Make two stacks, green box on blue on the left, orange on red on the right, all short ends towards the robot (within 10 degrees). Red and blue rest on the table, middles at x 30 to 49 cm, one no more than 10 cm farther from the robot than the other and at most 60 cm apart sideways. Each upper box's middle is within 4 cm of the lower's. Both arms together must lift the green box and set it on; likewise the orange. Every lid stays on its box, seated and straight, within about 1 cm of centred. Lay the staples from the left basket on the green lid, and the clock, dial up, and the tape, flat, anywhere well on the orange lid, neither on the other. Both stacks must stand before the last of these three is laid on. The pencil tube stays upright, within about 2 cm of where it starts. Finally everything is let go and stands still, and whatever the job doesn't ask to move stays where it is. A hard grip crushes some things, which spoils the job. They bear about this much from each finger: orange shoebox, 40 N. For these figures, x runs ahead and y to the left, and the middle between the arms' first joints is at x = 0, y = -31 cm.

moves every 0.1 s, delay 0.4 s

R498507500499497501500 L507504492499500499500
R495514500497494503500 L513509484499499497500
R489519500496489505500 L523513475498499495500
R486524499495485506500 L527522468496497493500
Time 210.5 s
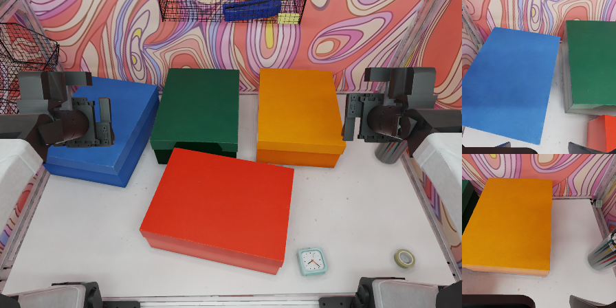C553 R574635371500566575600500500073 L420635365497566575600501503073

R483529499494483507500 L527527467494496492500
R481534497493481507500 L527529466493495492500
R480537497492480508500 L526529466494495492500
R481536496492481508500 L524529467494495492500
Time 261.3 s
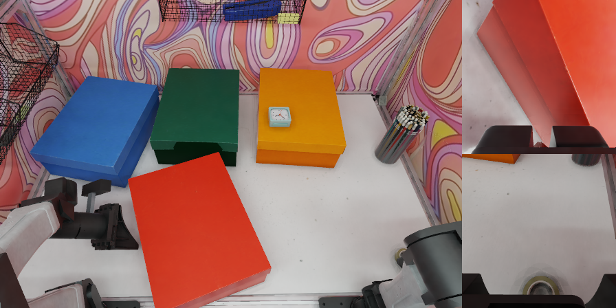C553 R610691314485566574598501519041 L442681317565571526576437483000

hold
hold
hold
hold
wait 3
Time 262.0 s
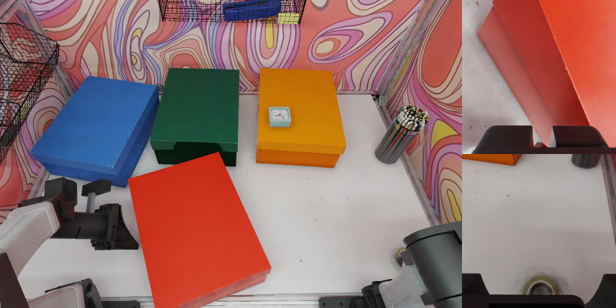C553 R610691315485566574598501519041 L442681317565571526576437483000

R504492501500500499490
R508484502499500497490
R509473510498499497490
R513465516497499496490
R511467525496499498490
R507473530494500501490
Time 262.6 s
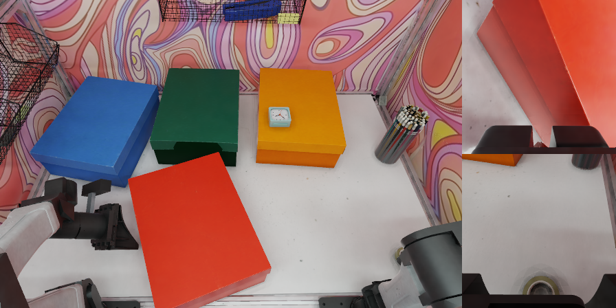C553 R609688315484566574598501520041 L442681317565571526576437483000

R504478533493500504490
R507485522494503503490
R507480530493503505490
R503475540490502507490
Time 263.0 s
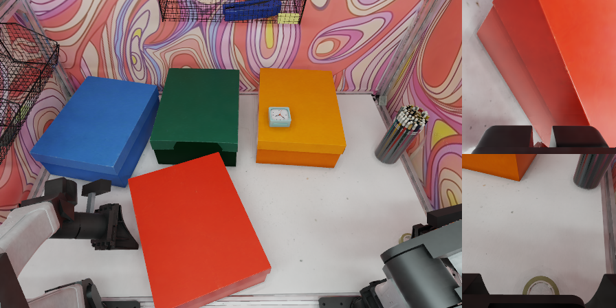C553 R609680323481567572596499527041 L442681317565571526576437483000

R504471546490501506490
R506473541491503504490
R505479535490504504490
R506487524491504503490
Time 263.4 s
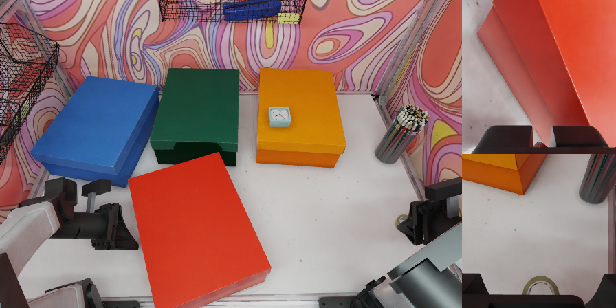C553 R608672337473570566594505533041 L442681317565571526576437483000

R507488527492503502490
R506488531491502501490
R505485539491501500490
R506489529493502499490
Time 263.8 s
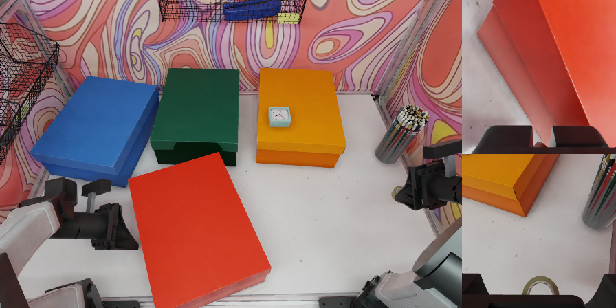C553 R607665348469572562594511534041 L442681317565571526576437483000

R506491530493502499490
R504493532492502499490
R502492542492501499490
R503495531494502499490
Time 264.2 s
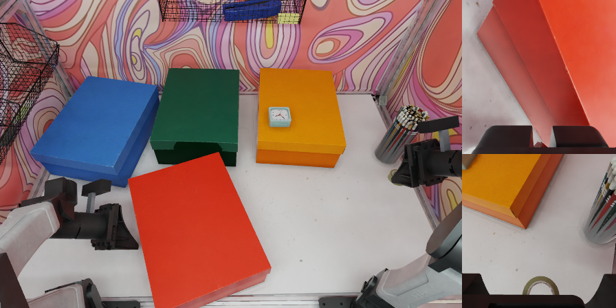C553 R605660359466576555592516535041 L442681317565571526576437483000

R501496531495503498490
R497496533495503498490
R493495541495502498490
R496498531496502499490
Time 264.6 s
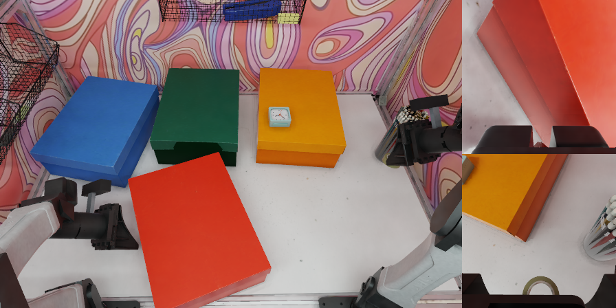C553 R603657371464579550592519536041 L442681317565571526576437483000

R495498530498503498490
R493498531499504498490
R487495538500504498490
R491498531500504499490
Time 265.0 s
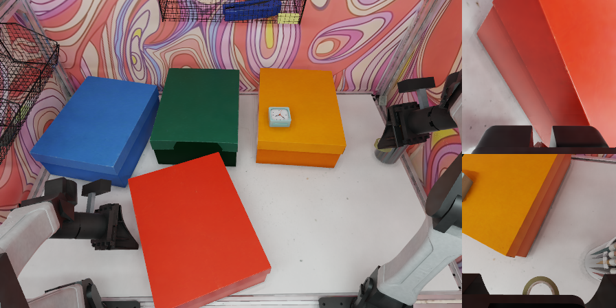C553 R599655381464580548591519537041 L442681317565571526576437483000

R489498530502505499490
R487498531503506498490
R481496536504506498490
R485498529502505499490
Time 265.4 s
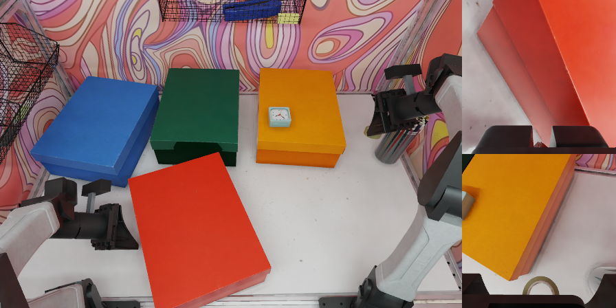C553 R593653390464580548591519537041 L442681317565571526576437483000

R484503527502506499490
R483508528503507498490
R476511530503507497490
R482514519499505498490
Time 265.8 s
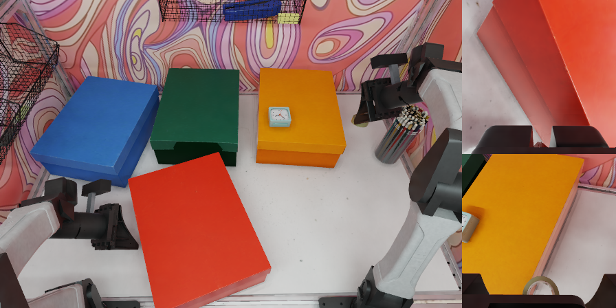C553 R585651398465577553592517536041 L442681317565571526576437483000

R482521518498506498490
R483523523499507497490
R479523526501508496490
R483523517498507497490
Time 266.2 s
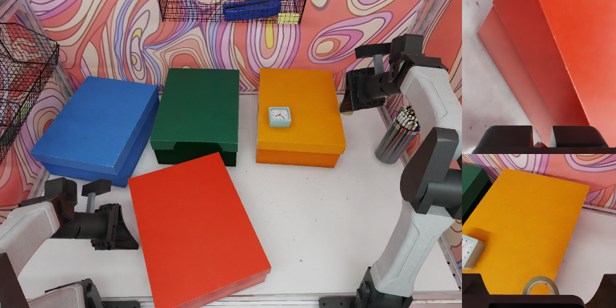C553 R575649407467573559593513535041 L442681317565571526576437483000

R484519518499507496490
R485515524501508496490
R480511531504508495490
R485507526504506496490
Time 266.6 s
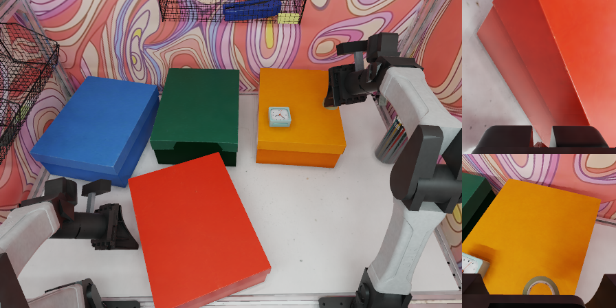C553 R567650413470571564594510534041 L442681317565571526576437483000

R483505527504506496490
R482505530504507496490
R477507534505508496490
R481510526503506497490
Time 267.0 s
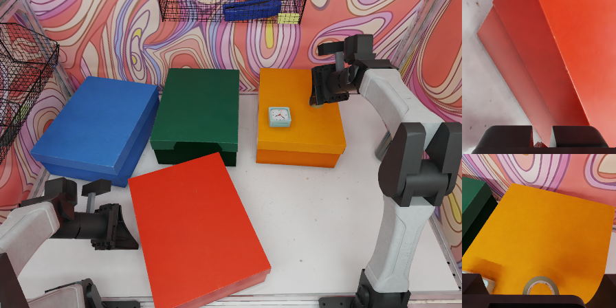C553 R558654418473570566595506532041 L442681317565571526576437483000

R481512524502506497490
R484510525501506497490
R485509525501506497490
R486511520501505497490
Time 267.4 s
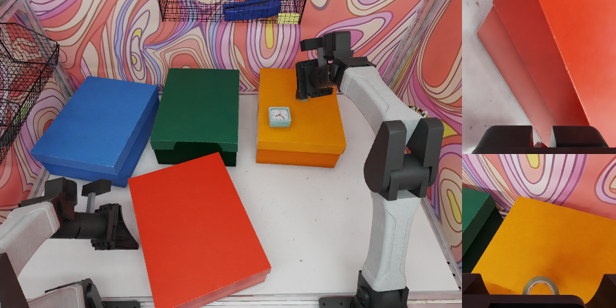C553 R547655425476568569595503530041 L442681317565571526576437483000

R489511517500505497490
R496511513500504498490
R498512510500504498490
R500513507500504498490
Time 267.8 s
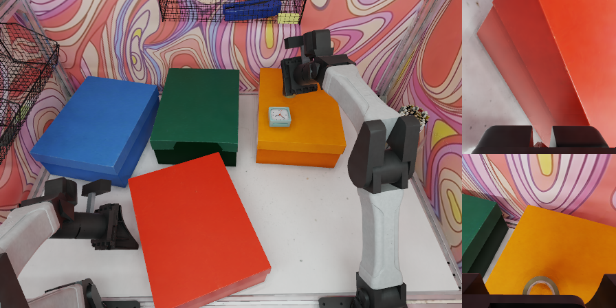C553 R541656431478567571596501528041 L442681317565571526576437483000

R499513506501504498490
R498514506501503499490
R500518503500503498490
R503517501498503498490
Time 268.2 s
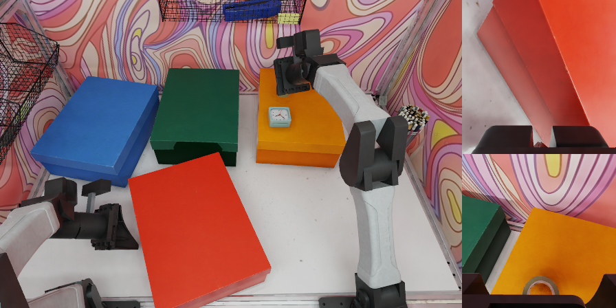C553 R538656432480567571596501527041 L442681317565571526576437483000

R505513500498503498490
R505509501499502498490
R505509501499502498490
R505509501499502498490
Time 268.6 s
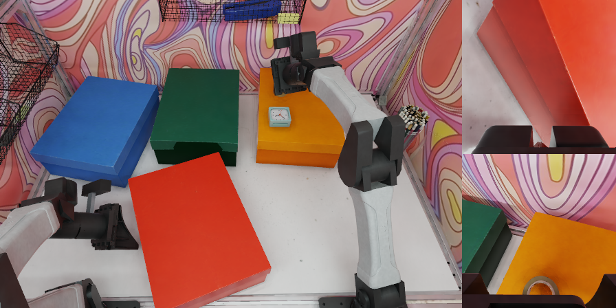C553 R536658433480565573596500527041 L442681317565571526576437483000

R505509501499502498514
R505509501499502498509
R504507501499502499507
R504507502499502499495
R504506502
